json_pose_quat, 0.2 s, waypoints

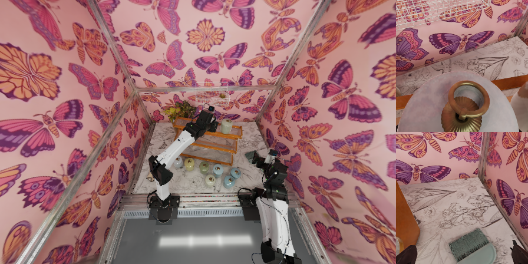R 225 -354 226, 94 -20 -26, -21 -98 0, 94. L 414 -14 346, 76 -37 -53, -44 -90 -1, 75. Camera -114 70 893, 63 0 -77, -1 -100 -1
{"right": {"position": [0.225, -0.354, 0.226], "rotation": [0.064, 0.789, -0.084, 0.606], "gripper": 0.094}, "left": {"position": [0.414, -0.014, 0.346], "rotation": [0.103, 0.852, -0.201, 0.473], "gripper": 0.075}}

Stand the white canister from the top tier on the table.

{"left": {"position": [0.415, -0.017, 0.364], "rotation": [0.111, 0.842, -0.196, 0.491], "gripper": 0.059}}
